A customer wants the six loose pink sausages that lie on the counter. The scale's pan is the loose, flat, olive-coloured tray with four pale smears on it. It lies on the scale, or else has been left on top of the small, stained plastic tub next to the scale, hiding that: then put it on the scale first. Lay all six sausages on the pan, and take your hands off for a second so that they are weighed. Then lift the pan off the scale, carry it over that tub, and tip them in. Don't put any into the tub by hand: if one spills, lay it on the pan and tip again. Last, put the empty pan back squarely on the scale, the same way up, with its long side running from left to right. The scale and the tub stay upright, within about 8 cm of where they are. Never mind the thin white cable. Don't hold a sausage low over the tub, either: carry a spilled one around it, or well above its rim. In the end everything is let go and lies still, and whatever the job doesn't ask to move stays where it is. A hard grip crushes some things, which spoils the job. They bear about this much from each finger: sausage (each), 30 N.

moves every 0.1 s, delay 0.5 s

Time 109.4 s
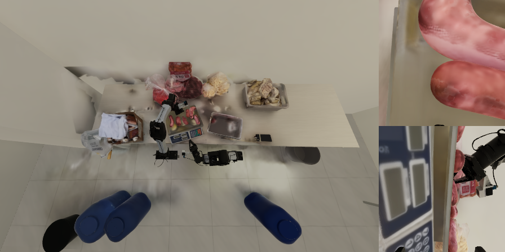C573 R497742295460502592504400504057 L482738367553584512531494405000

L495516500497499502500
L495516500497499503500
L496515498497499503500
L496515498497499503500
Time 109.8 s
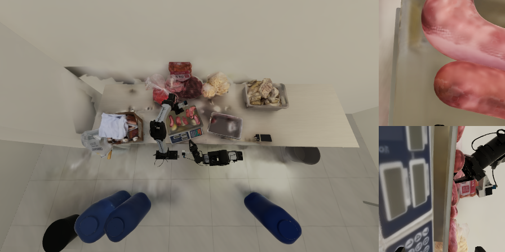C573 R497742295460502592504400504057 L482738368554583512531493405000

L496515498497499504500
L496515498497499504500
L496515498497499503500
L496515498497499503500
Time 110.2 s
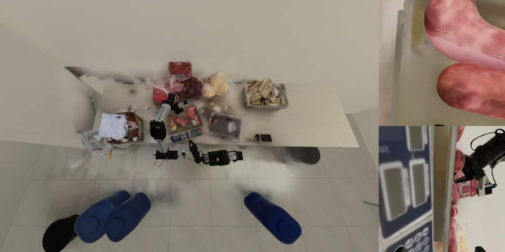C573 R497742295460502592504400504057 L482738369556582511531492405000

L496515498497499504500
L496515498497499504500
L496515498497499504500
L496515498497499503500
L495504494496499504500
L493493490494499504500
L490480489494498504514
L487466489495496504505
R496498508501500500494 L474456491498489503505
R492497516501499499494 L463450495502483502500
R489496525501500499486 L446450488503475502511
R486495532501500499489 L436445481505469502509
R485495532500501500487 L433448471505466502514
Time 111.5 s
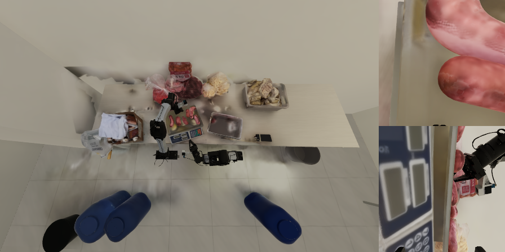C573 R497742295460502592504400504057 L480737368552585509533489406005

R486496530500501499493 L434455466505464502509
R487499525500501499495 L437463461504463501514
R489500522 L438469457504462501510
R491501518500501499500 L442471453505461501516
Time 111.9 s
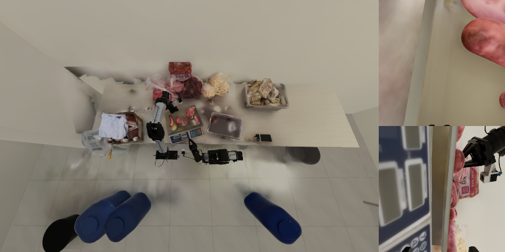C573 R496741300461502592504400504044 L466730367545588515550489414011

R492503516 L445473449506460502511
R493503511 L456477449508465502514
R495503507 L464480451508469502509
R496503504 L481484469508480501505
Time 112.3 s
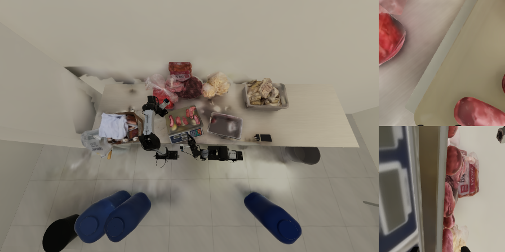C573 R493739309463501593506400504034 L442720357532590531578494438028

R496503503 L493486486507490500500
R496503504 L502489498506496500500
R496503504 L505490500505499500500
R497502504 L505490501505499500500
